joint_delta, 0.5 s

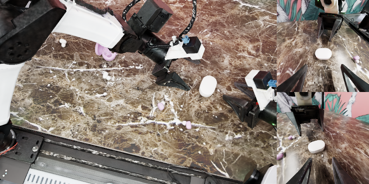R joints -23 91 21 1 -69 -68, 255 -240 42, 47 81 -35, 86 -50 -1, 46. L joints -42 123 71 7 47 36, 279 -122 51, -15 -86 -48, -99 16 1, 83. Camera -94 -70 700, 40 10 -91, 23 -97 0

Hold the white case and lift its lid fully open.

R534616433847465663459 L472561518581489458499
